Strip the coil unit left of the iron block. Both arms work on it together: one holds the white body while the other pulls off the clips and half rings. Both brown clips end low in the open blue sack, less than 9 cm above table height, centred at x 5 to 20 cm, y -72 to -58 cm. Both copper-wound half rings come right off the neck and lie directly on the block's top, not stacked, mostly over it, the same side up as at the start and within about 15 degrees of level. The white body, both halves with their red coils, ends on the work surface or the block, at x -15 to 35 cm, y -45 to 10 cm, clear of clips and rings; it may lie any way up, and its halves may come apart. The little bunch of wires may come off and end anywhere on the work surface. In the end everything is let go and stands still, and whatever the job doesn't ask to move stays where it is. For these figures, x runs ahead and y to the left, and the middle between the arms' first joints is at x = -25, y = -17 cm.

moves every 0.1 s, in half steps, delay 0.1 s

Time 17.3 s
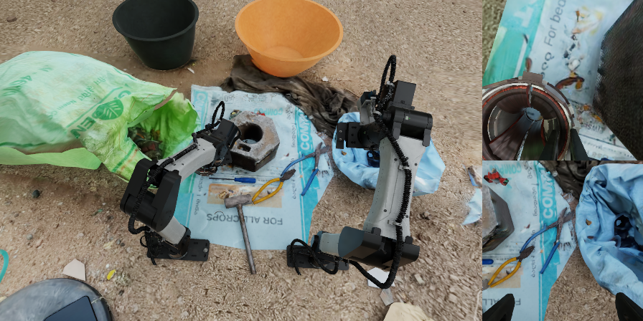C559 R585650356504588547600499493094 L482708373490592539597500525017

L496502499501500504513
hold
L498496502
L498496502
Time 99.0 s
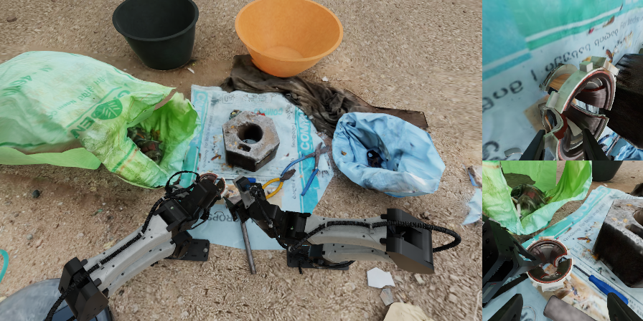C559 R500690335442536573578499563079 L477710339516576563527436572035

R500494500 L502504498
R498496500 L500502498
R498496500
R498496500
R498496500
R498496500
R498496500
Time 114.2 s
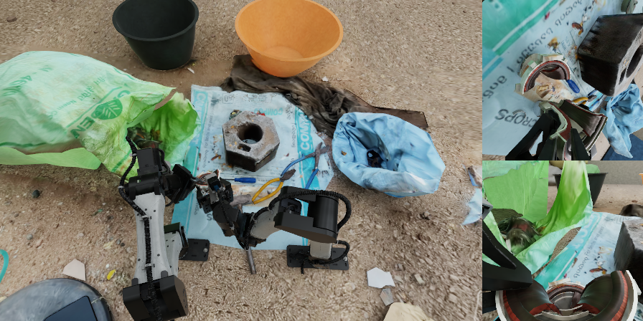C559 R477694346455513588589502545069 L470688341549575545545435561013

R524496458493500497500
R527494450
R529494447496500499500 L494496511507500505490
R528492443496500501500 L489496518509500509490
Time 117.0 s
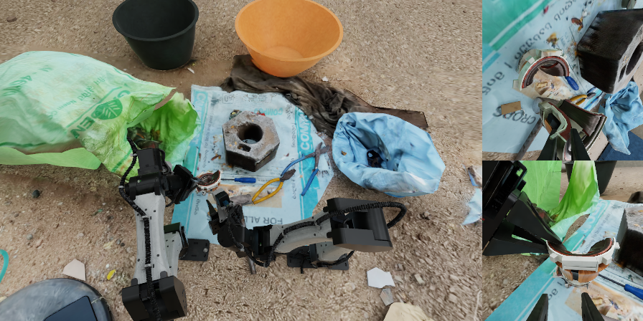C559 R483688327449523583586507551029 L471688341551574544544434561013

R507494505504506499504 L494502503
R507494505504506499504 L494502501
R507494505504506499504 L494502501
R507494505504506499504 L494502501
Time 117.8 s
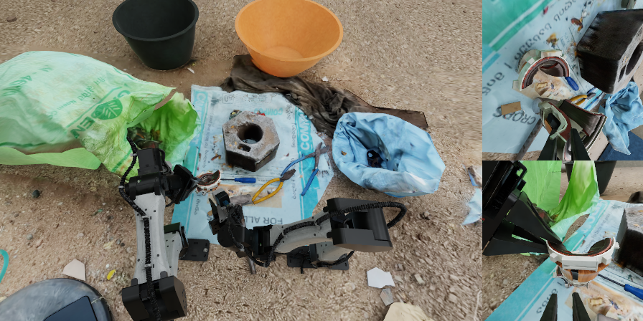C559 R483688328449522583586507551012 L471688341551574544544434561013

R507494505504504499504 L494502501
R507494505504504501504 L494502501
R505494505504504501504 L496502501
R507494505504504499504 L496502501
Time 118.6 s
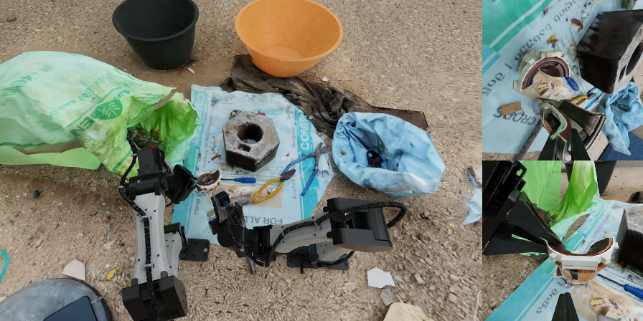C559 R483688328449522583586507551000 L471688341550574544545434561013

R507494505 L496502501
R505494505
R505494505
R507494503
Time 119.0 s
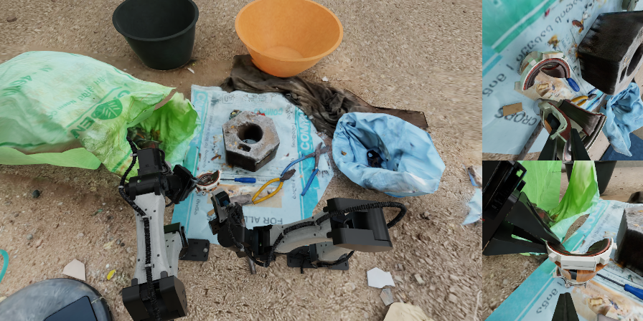C559 R483688328449522583586507551000 L471688341549575544545435561013

R506502513506518497540
R506512523507532495540
R504520530509540493540
R510530527506540489540
R520528523506536489536
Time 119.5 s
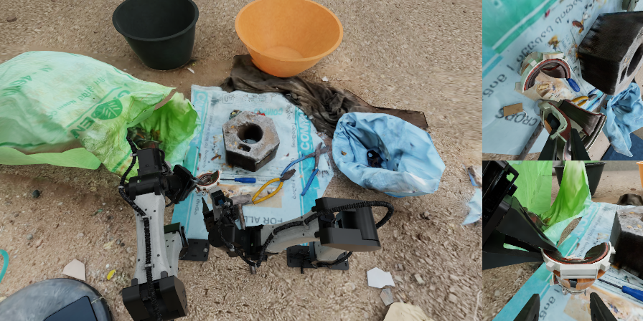C559 R481689331460521589592505540066 L470688341549575544545435561013

R519522521505528491516
R517520520505518491500
R517520518505512491500
R513520516505510491500
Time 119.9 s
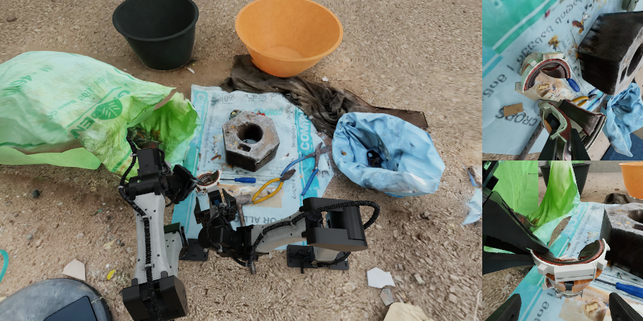C559 R481691332467520592594504533082 L470688341549575544545435561013

R511520521503508493500
R509516521503508495500
R508508515504506497500
R505508509504504497500
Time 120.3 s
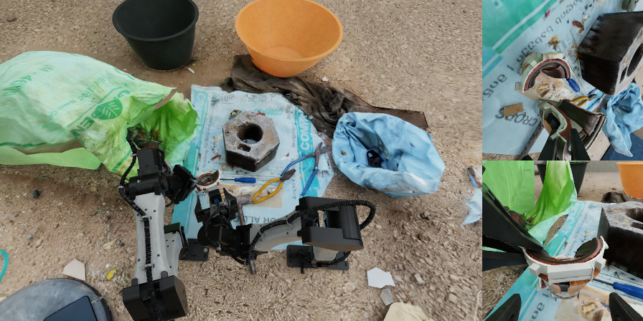C559 R482692334469521593595503531082 L470688341549575544545435561013

R505508507503504495500
R507510507503504495500
R507510507503504495500
R507510507503504495500
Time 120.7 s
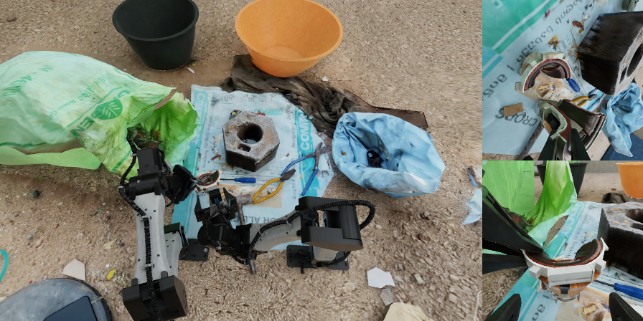C559 R482692334469520593595503531082 L470688341549575544545435561013

R507510507503504495500
R507512507503504495500
R507512507503504493500
R509512507503504493500
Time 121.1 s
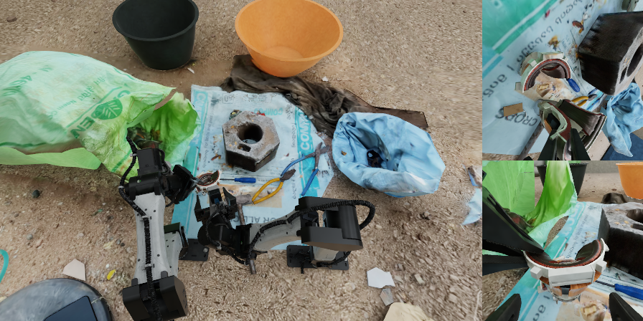C559 R482692334469520593595503531082 L470688341549575544545435561013

R509512507503504493500
R509512507503504493500
R509512507503504493500
R509512507503504495500
R509512507503504495500
R509510507501504496500
R511508506501504496500
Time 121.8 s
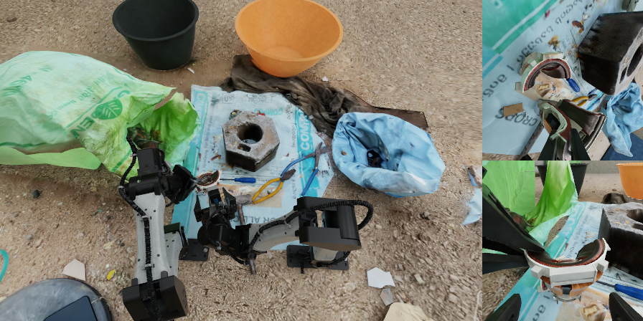C559 R481692334469520593595503531082 L470688341549575544545435561013

R511508506501504496500
R511508504501504496500
R511508504501504496500
R511508504501504496500
R511508504501504496500
R511508504501504496500
R511508504501504496500
R509508505501504496500
R509510503
R506508501
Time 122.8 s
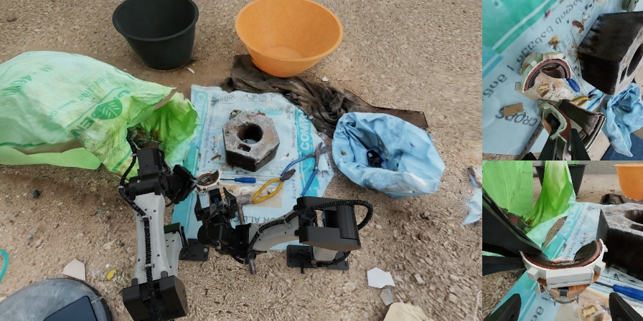C559 R482692335470520593595502530082 L470688341549575544545435561013

R504508501
R504506501
R504506499
R501508510
R499508518
R494508525
R488504526
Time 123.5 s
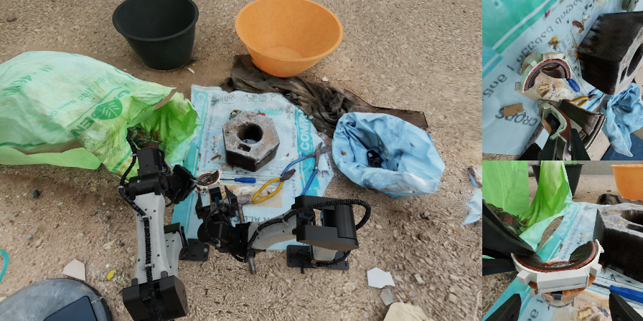C559 R483694338474520595596500527082 L470688341549575544545435561013

R479500521498494502500
R475496520499492504500
R470494517499490504500
R470492519499492504500
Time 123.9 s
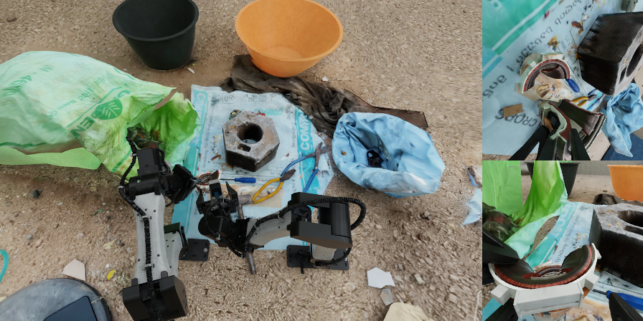C559 R483695341475520595597498526082 L470688341549575545545434560013

R472490516499492506500
R474490516499492506500
R474490516499492506500 L501502496
R474490516499494506500 L501502496
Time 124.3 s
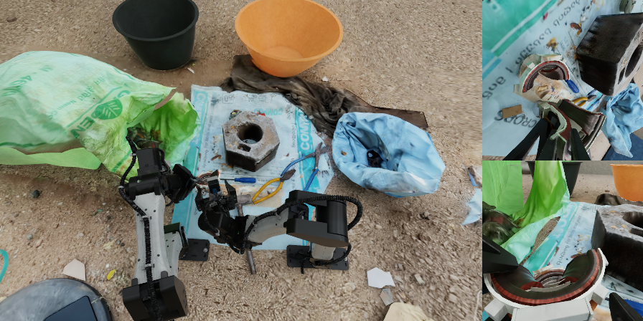C559 R482695343474520594596498527082 L470688341549575545546434560013

R478488513499494506500 L501502496
R481490509501494506500 L501502496
R482490505501494506500 L501502496
R484490502501496506500 L501502494
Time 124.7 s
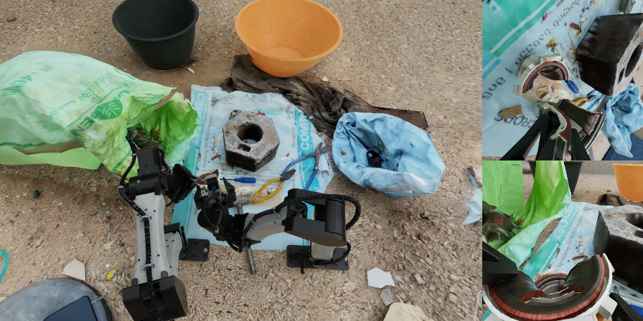C559 R481695345474521594596498527082 L470688342549575545546434560013

R484490502499496506500 L501502494
R484490502499496506500 L501502494
R484490502499496506500 L501502496
R484490502499496506500 L501502496
R484490502499496506500 L501502496
R484490502499496506500 L503502493
R486492500499496506500 L501502496
R490496499 L501502496
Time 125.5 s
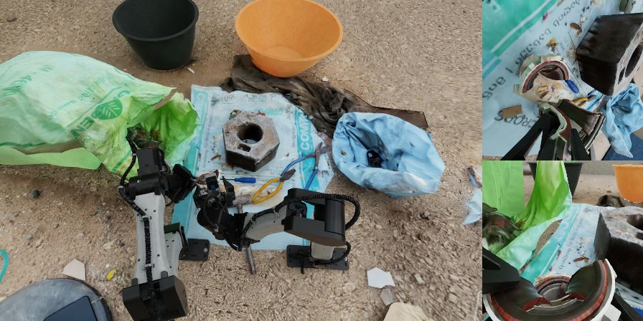C559 R480694346473520594596499527082 L470688341549575545546434560013

R491498497 L501502496
R491498497 L501502496
R491496497 L501502496
R491498497 L501502496
R491496497 L501502496
R491496497 L501502496
R491496497 L501502496
R491496497 L501502496
R491496497 L501502496
R491496497 L501502496
R494496499
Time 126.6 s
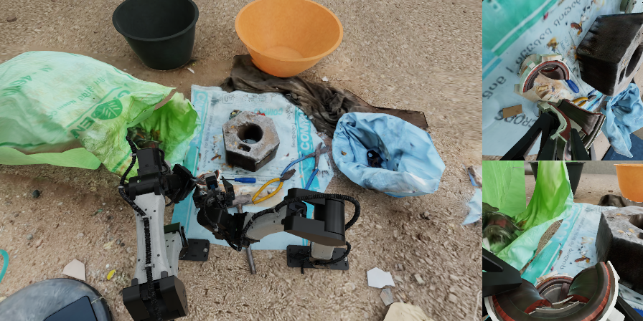C559 R480694345472521594596499529082 L470688341549575545545434560013

R496496499
R496496499
R496496499
R498496498
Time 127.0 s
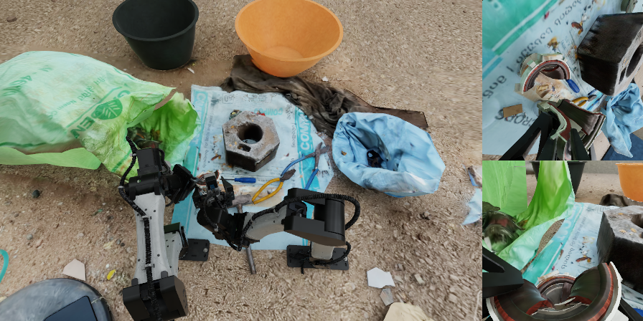C559 R480694345472521594596499529082 L470688341549575545545434560013

R498494500
R498494500
R498494500
R500494500502500502494
R500494500502500502494
R500494500503502504488
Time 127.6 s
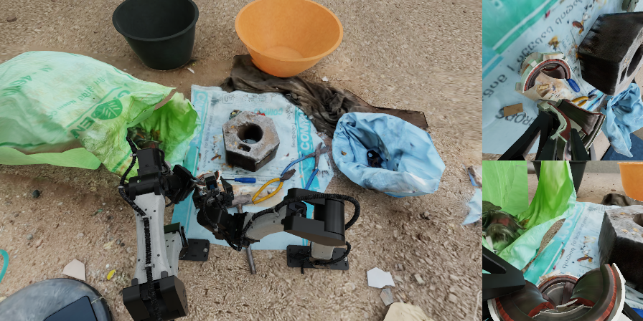C559 R479695345470521593595500530077 L470688341549575544545435561013

R502494502503502504488
R502492502503504504488
R502492500503502504488
R502492500503502504494
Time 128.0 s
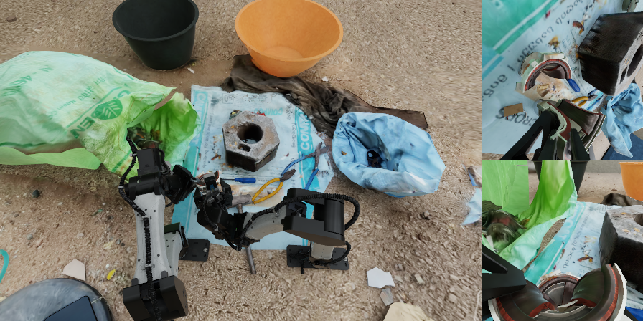C559 R479695345470521593595499530072 L470688341549575544545435561013

R502492500503502504494
R502492500503502504494
R502492500503502504504
R502492502
R502492502
R502492500
R502492502
R502492502
R502492500
R502494500
R502492502
R502492500
R502492500
R502494500
R502494500
R502492500
R502492500
R502494500
R502492500
R502492500
R502492500
R502494500
R502492500
R502492502
R502494502
R502494500
R506492497501504504500
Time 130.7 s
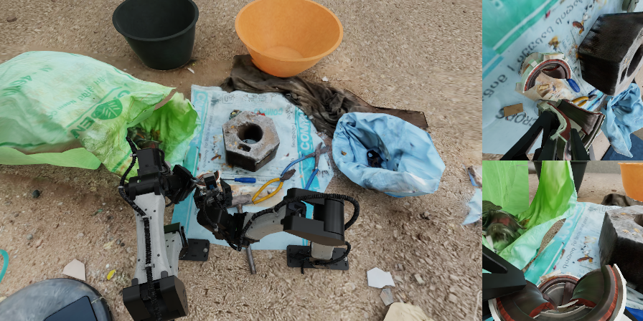C559 R479695345471521593595499530072 L470688341549575544545435561013

R511492492501508504500
R515492492500508502500
R519492491502512502500
R524492486500514502500
R524492486500514502500
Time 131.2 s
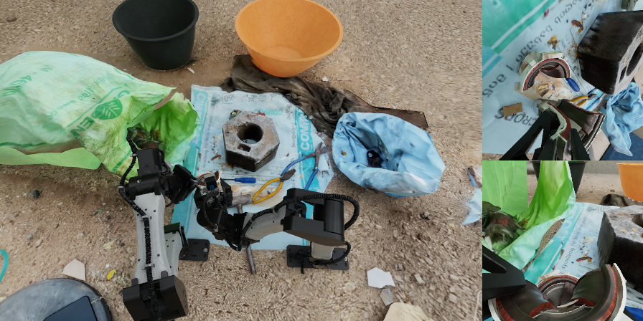C559 R480695345472521594596500529072 L471688341550575544545434560013

R526492484500512500500
R528490482502510498500 L497500505
R530490483502508498500 L495498507
R532488481502508498500 L493498509
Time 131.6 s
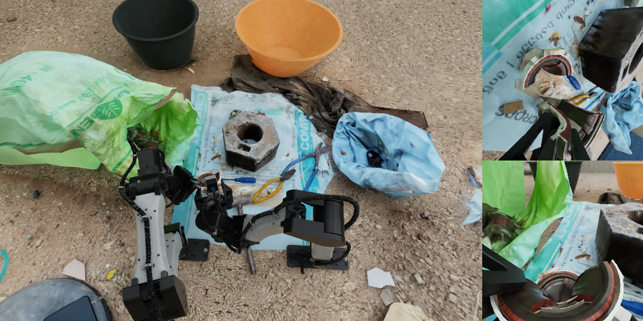C559 R480695343474520594596501527071 L471689340551575543545435561013

R534490481502506498500 L493498507
R534492481501506496500 L495496507
R536492481 L495498505
R535492479499502496500 L495498505
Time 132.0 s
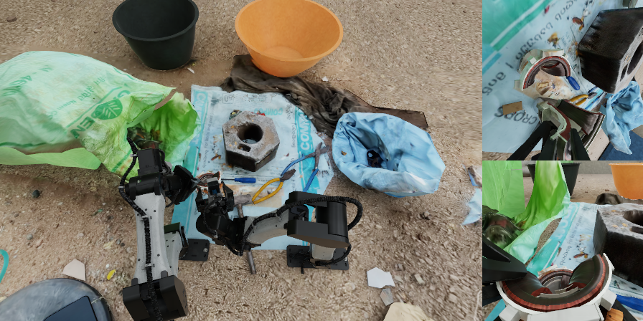C559 R482694341475520595597502526071 L471688340551575543545434560013

R534494481 L493498505
R533494479501500496500 L493498505
R531494479 L493500505
R531492479501500496500 L495498505
